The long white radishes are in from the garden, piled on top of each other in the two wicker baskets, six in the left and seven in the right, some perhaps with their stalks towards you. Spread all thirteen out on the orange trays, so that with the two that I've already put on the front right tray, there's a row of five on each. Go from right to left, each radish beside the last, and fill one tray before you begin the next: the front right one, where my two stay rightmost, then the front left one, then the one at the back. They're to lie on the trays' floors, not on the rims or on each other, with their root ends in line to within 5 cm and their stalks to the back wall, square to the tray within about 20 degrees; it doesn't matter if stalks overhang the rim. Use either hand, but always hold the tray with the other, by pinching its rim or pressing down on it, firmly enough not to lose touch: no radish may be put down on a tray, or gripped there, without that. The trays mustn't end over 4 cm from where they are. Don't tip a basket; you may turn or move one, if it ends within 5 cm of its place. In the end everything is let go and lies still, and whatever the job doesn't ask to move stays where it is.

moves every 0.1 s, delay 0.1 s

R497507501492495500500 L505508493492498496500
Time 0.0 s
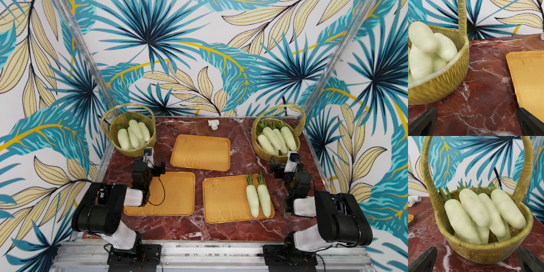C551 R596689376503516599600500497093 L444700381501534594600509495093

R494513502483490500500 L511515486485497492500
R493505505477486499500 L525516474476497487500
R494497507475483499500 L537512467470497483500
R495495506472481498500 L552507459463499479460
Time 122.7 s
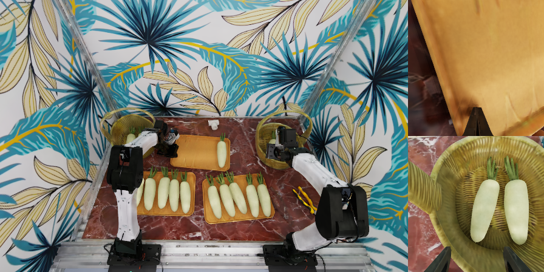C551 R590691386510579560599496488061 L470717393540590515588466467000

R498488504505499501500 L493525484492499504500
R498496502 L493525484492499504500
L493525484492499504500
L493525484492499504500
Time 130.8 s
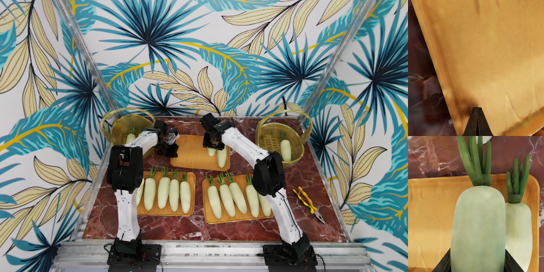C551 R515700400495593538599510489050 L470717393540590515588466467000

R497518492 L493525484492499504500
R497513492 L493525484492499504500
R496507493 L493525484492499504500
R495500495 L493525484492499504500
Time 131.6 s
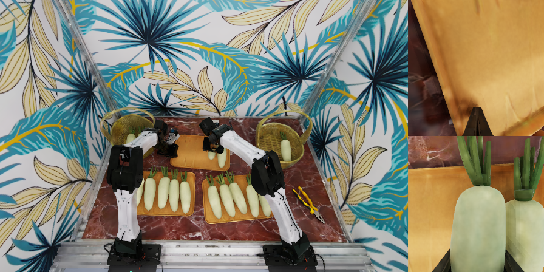C551 R515706399496593536599508489050 L470717393540590515588466467000

R497493498 L493525484492499504500
R499492500 L493525484492499504500
R501492501 L493525484492499504500
R501493501 L493525484492499504500
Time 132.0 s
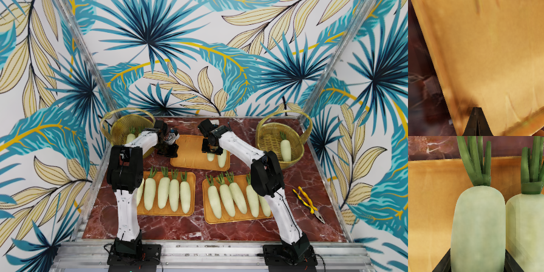C551 R514707398496594535599508490050 L470717393540590515588466467000

R501494501 L493525484492499504500
R501497501 L493525484492499504500
L493525484492499504500
R501502501 L493525484492499504500
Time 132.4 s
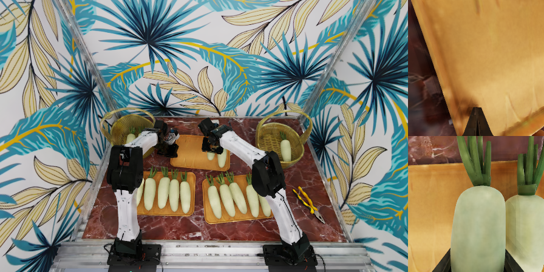C551 R514705398495593536599509490050 L470717393540590515588466467000

R501502501 L493525484492499504500
L493525484492499504500
L493525484492499504500
L493525484492499504500
L493525484492499504500
L493525484492499504500
L493525484492499504500
R500506501 L493525484492499504500
R498512501501499500490 L493525484492499504500
R498518500 L493525484492499504500
R499525498 L493525484492499504500
R499523498 L493525484492499504500
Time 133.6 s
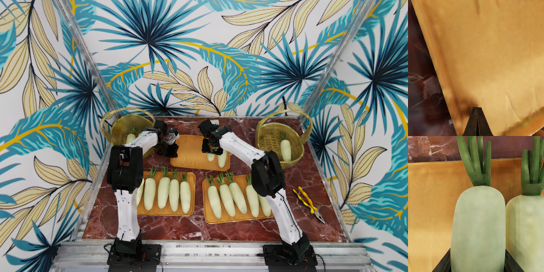C551 R514709398495593536599508491050 L470717393540590515588466467000

R498520500 L493525484492499504500
R498515500501500500490 L493525484492499504500
R499514497 L493525484492499504500
R500512495497499499514 L493525484492499504500
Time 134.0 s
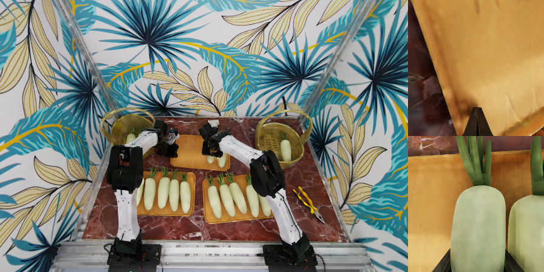C551 R514713398495592538599509491050 L470717393540590515588466467000

R500511494497499499509 L493525484492499504500
R501511493497499499507 L493525484492499504500
R501511493497499499500 L493525484492499504500
R500510494497499499500 L493525484492499505500
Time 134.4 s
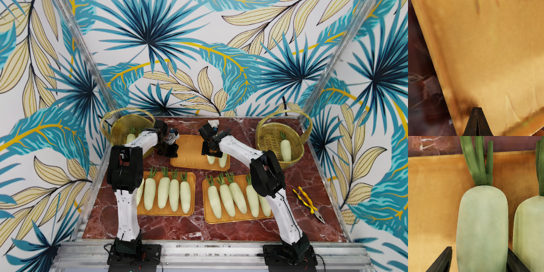C551 R514713399495592539599509491059 L470717393540590515588466467000

R500508495 L493525484492499504500
R499507495 L493525484492499504500
R501495492496500499500 L493525484492499504500
R503482488495500498500 L493525484492499504500
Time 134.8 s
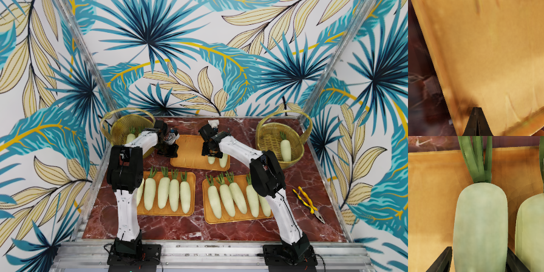C551 R514714398496592538599508491058 L470717393540590515588466467000

R502465486496500498500 L493525484492499504500
R500448488 L493525484492499504500
R505442492502500501500 L493525484492499504500
R511440495505500501500 L493525484492499504500
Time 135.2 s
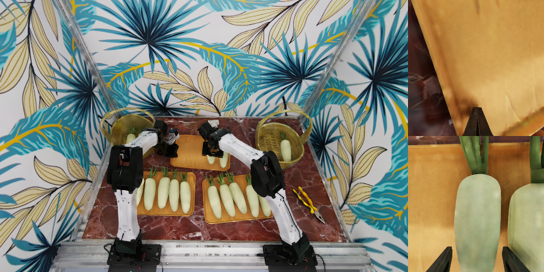C551 R515709395498594534600505492058 L470717393540590515588466467000

R531449497508500500504 L493525484492499504500
R547459499510499498500 L493525484492499504500
R568469497510499496500 L493525484492499504500
R580469503512501495500 L493525484492499504500
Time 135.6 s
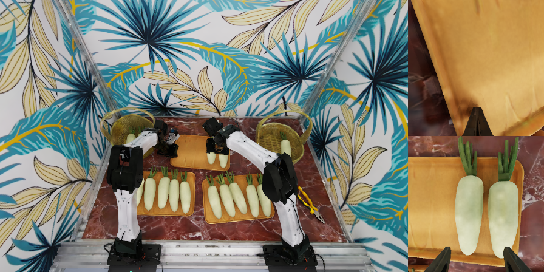C551 R523696390497593537600505495061 L470717393540590515588466467000

R584466505514501496500 L493525484492499504500
R580463505515500496500 L493525484492499504500
R577465505515498496500 L493525484492499504500
R576469504514498496500 L493525484492499504500
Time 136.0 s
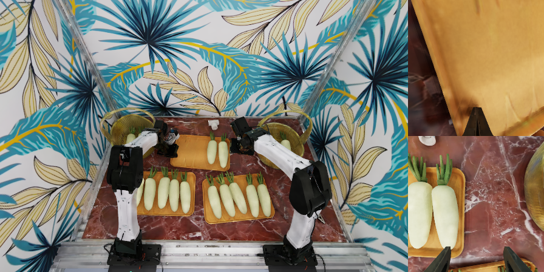C551 R547690388502590543600501492061 L470717393540590515588466467000

R576476503514497496500 L493525484492499504500
R575480502513497497500 L493525484492499504500
R574484501514497498500 L493525484492499504500
R573485502514497499500 L493525484492499504500
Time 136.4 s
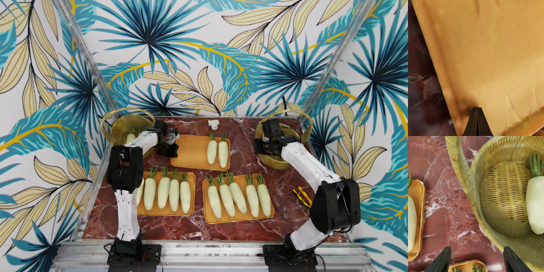C551 R577684386508585552599497490061 L470717393540590515588466467000

R568488501514498499500 L493525484492499504500
R562489502513498499500 L493525484492499504500
R549490503512499500500 L493525484492499504500
R539490504510500500500 L493525484492499504500
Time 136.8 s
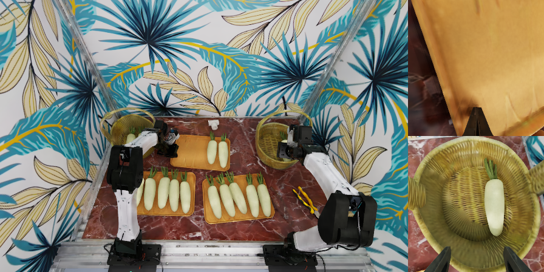C551 R600684383512581558599496485061 L470717393540590515588466467000

R525490504508501501500 L493525484492499504500
R516490504507502501500 L493525484492499504500
R507490504506501501500 L493525484492499504500
R503491504505500501500 L493525484492499504500
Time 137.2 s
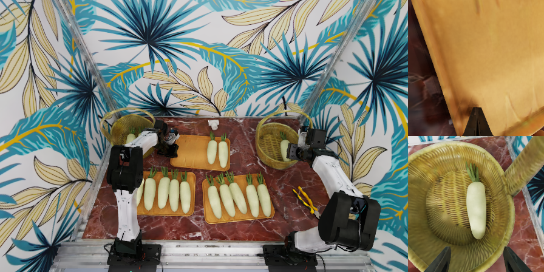C551 R611685382513579560598497482061 L470717393540590515588466467000

R502490505505500501500 L493525484492499504500
R502490504505500500500 L493525484492499504500
R502490504505500500500 L493525484492499504500
R503490504505500500500 L493525484492499504500
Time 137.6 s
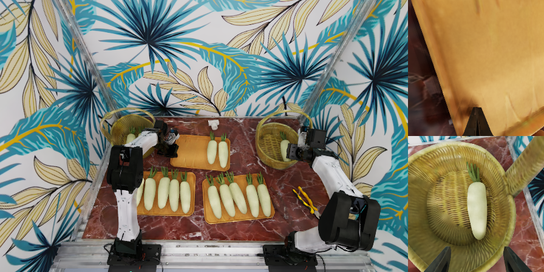C551 R611685382513578561598498482061 L470717393540590515588466467000

R502491504504500500500 L493525484492499504500
R502494503 L493525484492499505500
R501497502 L493525484492499505500
L493525484492499504500
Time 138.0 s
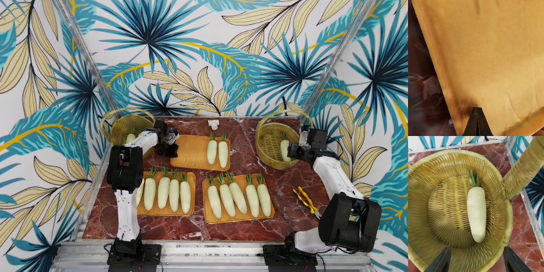C551 R611683383513576564598498482061 L470717393540590515588466467000

L493525484492499504500
L493525484492499504500
L493525484492499504500
R504503502497502494500 L493525484492499504500
R508507503494504487500 L493525484492499504500
R507514508489506479500 L493525484492499504500
R505521513485507473500 L493525484492499504500
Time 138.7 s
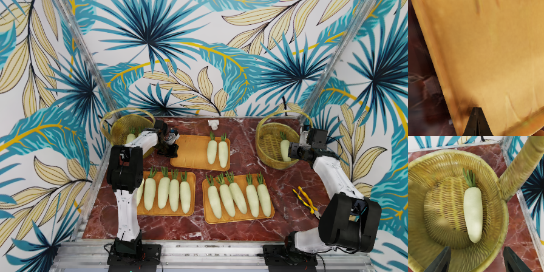C551 R613683383518576562598493480061 L470717393540590515588466467000

R499529517482506472500 L493525484492499504500
R498534516481507474500 L493525484492499504500
R499534515483506483500 L493525484492499504500
R500534515485505491500 L493525484492499504500
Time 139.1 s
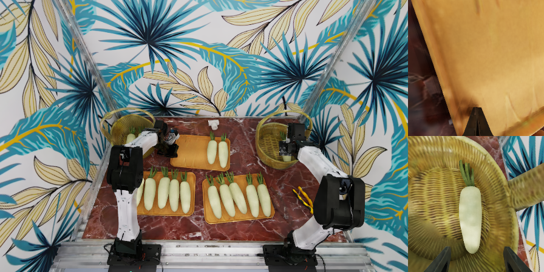C551 R609692391536578551593468482061 L470717393540590515588466467000

R505531513489505497500 L493525484492499504500
R506531513491504499500 L493525484492499504500
R509532510494503499500 L493525484492499504500
R512534509496502499500 L493525484492499504500
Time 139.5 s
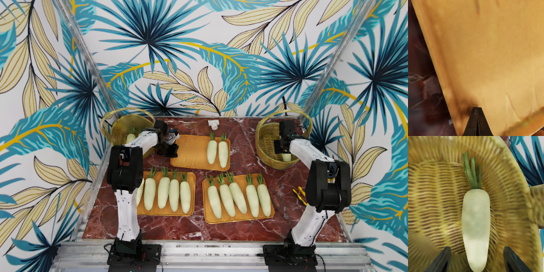C551 R610699396540581544592463484061 L470717393540590515588466467000

R514534507497501499500 L493525484492499504500
R515534507 L493525484492499504500
R510530502497501499500 L493525484492499504500
R505527498496501500500 L493525484492499504500
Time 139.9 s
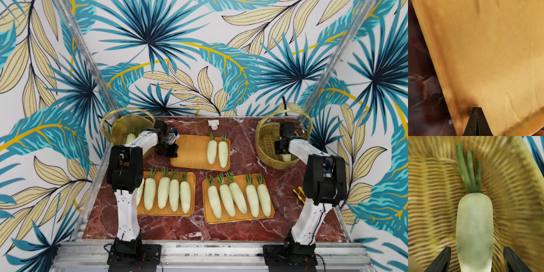C551 R614707400541581542591463483061 L470717393540590515588466467000

R501521495495501500500 L493525484492499504500
R501518495495501500500 L493525484492499504500
R501517494495501500500 L493525484492499504500
R501517494495501500500 L493525484492499504500
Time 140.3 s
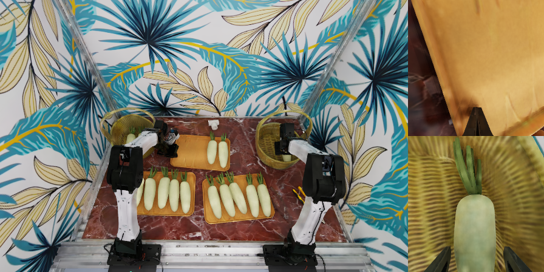C551 R614709400541581542591463482061 L470717393540590515588466467000

R501516494495501500500 L493525484492499504500
R501516494495501500500 L493525484492499504500
R501514494496501500500 L493525484492499504500
R501509495 L493525484492499504500
R501504496 L493525484492499504500
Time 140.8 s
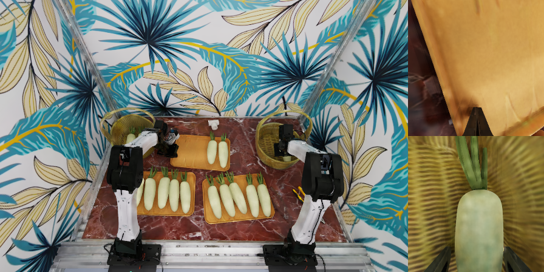C551 R614712400541582540591463483061 L470717393540590515588466467000

R501502497 L493525484492499504500
R500502497 L493525484492499504500
R500501498 L493525484492499504500
R500501498 L493525484492499504500
L493525484492499504500
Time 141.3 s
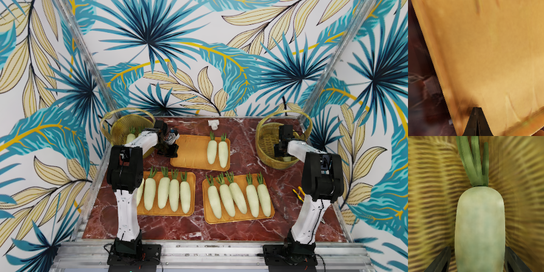C551 R614713399541582539591463483061 L470717393540590515588466467000

L493525484492499504500
R500500499499500499467 L493525484492499504500
R500500499499500499467 L493525484492499504500
R500500500500500500480 L493525484492499504500
R500500500500500500480 L493525484492499504500
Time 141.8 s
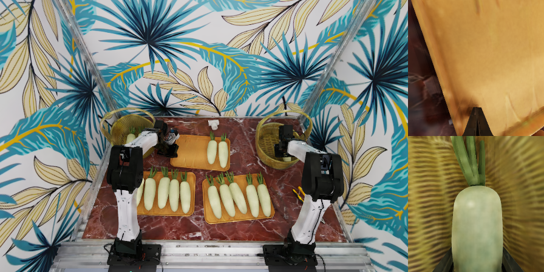C551 R615713399542582539591462483049 L470717393540590515588466467000

R500500500500500500480 L493525484492499504500
R495493503504500502490 L493525484492499504500
R491485506508500505490 L493525484492499504500
R486473508513500507490 L493525484492499504500
R482460510518500508490 L493525484492499504500
R478446511522498510490 L493525484492499504500
R476435514527497511490 L493525484492499504500
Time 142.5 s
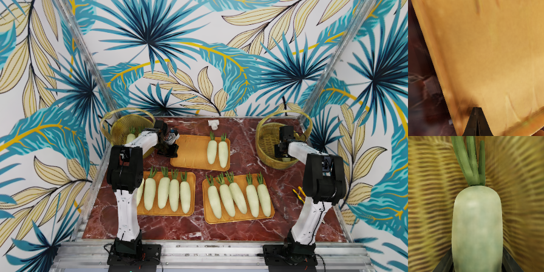C551 R613711397539582542592467479049 L470717393540590515588466467000

R476431509529497512490 L493525484492499504500
R477431503529496513490 L493525484492499504500
R478437497524498514490 L493525484492499504500
R479442495520499514490 L493525484492499504500
